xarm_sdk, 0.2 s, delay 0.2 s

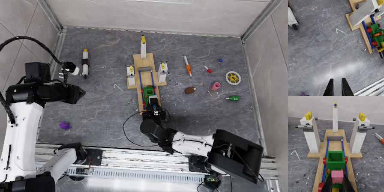R 264 -12 103, 95 16 -28, 17 -99 2, 17. L 250 286 197, 38 -35 -86, -23 -93 28, 13. Camera 23 20 829, 34 1 -94, 6 -100 1
right.set_servo_cartesian([263.8, -12.2, 103.4, 174.9, -73.7, 14.6])
right.set_gripper_position(155)
left.set_servo_cartesian([250.4, 286.0, 196.7, 161.8, -25.6, -5.6])
left.set_gripper_position(119)

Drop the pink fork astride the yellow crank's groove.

right.set_servo_cartesian([264.2, -9.6, 103.3, 176.1, -73.8, 13.6])
right.set_gripper_position(26)
left.set_servo_cartesian([250.4, 286.0, 196.9, 161.9, -25.7, -5.7])
left.set_gripper_position(111)
